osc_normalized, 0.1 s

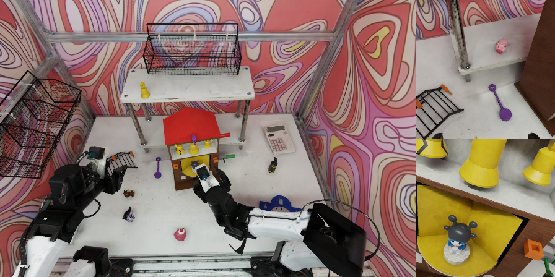R 277 -58 173, 93 28 -24, 34 -90 28, 69. L 263 246 253, 88 -24 -42, -26 -96 0, 55. Camera -123 -58 873, 63 -1 -78, -2 -100 -1

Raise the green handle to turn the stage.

[-0.006, -0.054, 0.018, -0.122, 0.016, 0.122, -0.63, 0.000, 0.000, 0.000, 0.000, 0.000, 0.000, -0.31]
